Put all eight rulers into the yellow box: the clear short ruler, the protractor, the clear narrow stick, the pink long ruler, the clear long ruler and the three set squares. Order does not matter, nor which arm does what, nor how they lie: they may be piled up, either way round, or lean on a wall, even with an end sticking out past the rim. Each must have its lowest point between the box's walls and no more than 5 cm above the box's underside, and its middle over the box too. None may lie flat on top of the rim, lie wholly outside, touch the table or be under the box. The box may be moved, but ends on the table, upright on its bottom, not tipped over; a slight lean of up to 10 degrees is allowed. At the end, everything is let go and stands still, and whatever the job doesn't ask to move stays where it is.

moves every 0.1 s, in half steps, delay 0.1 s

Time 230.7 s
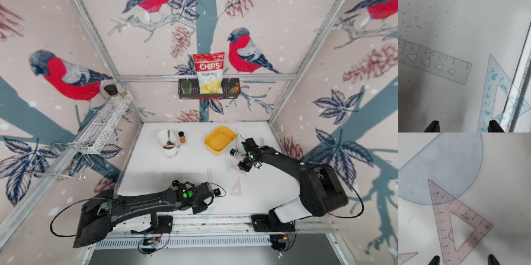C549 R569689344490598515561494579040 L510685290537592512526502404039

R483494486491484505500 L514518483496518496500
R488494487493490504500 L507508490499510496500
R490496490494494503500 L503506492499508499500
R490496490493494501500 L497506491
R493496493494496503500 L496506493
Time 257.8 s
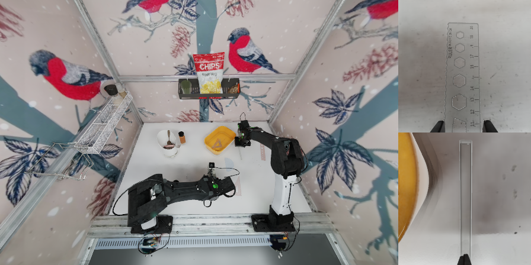C549 R578691388500596529600501497000 L518685320503580559600499496030

R503462497
R503474497
R501476499
R500474503
R500474503
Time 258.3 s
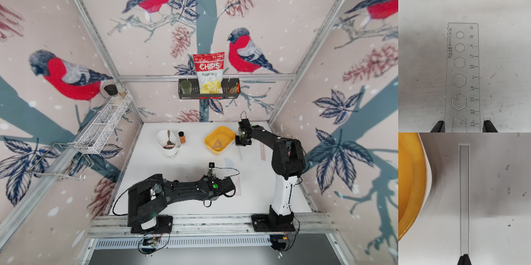C549 R578689387500596528600500497000 L518685320503580559600499496030

R501474504
R500478506
R500486506
hold
R500506497
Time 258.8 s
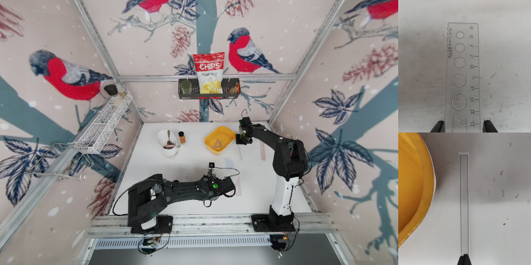C549 R578685388500595531600501496000 L518685320503580559600499496030

R500506497
R500506497
R500506497
R500506497
R500506497
R500506497
R500506497
R500506497
R501524501501498501540
R503542503504494501540
R503558503503496500526
R501560507501496501500
R500552514
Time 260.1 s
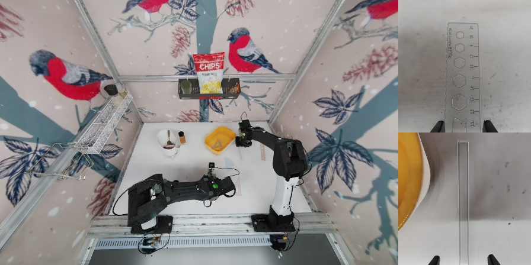C549 R578690387500595531600501497040 L518685320503580559600499496030

R501558513500496500500
R501562504494496500500
R503562500493496498500
R504556499494496500500
R503552497494498500500
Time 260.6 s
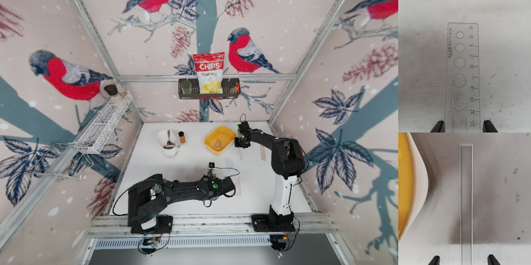C549 R578694388500595533600501497040 L518685320503580559600499496030

R504552493494498500500
R504554487494498500500
R506544486494498500500
R504532493494498500500
R503522500
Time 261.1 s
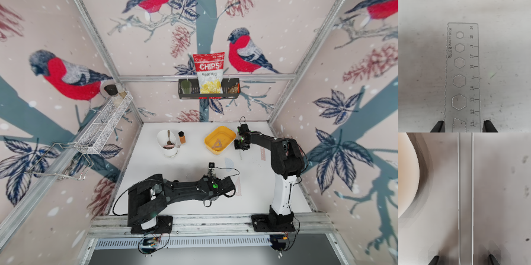C549 R578698387500595532600501497040 L518685320503580559600499496030

R503522500
R503522500
R503522500
R503522500
R503522500
R503522500
R501520499
R500520497
R500520494
R500520492494498500500
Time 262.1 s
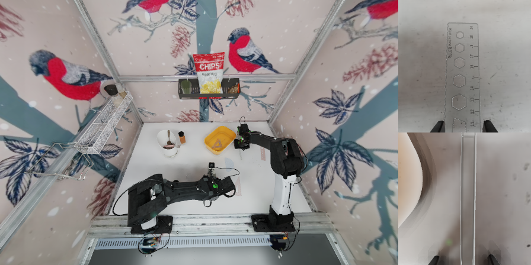C549 R577698388500594533600501498040 L518685320503580559600499496030

R502520487494500500500
R503520486493500498500
R503518486493500498500
R503518486492500500500
R503516489492500500467
R502514490492500500467
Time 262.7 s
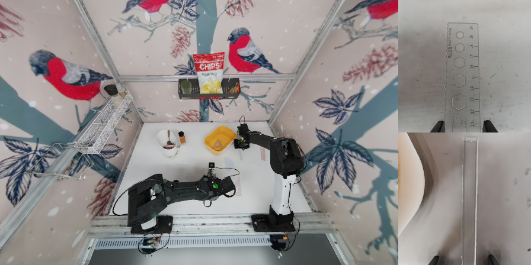C549 R577698389500594534600501499032 L518685320503580559600499496030

R500514486492500500483
R498514480492500500500
R498514480492500500500
R499514482492500500500
R500514480492500500500
R499514482492500500500
R500514480492500500500
R500514480492500500500
R500514480492500500500
R499514482492500500500
R500514480492500500500
R500514480492500500500
R500514480492500500500
R499514482492500500500
R499514482492500500500
R500502486493500501500
R502490493494500500500
R499470496
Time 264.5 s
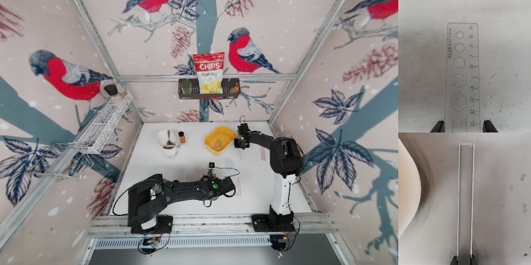C549 R578698390500594534600500499010 L518685320503580559600499496030

R497448497
R497428497
R499410499
R498406507507500502500
R497404511510500502500
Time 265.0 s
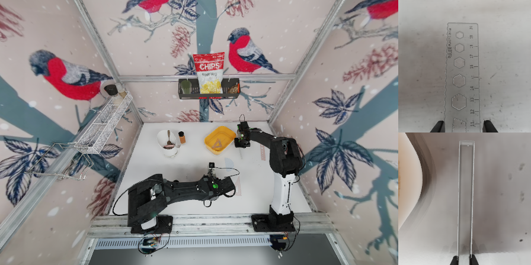C549 R578695388501596526600500499010 L518685320503580559600499496030

R498414513513500502500
R498418516516500502500
R498424518518502502500
R497424520520500503500
R497422523520500503500
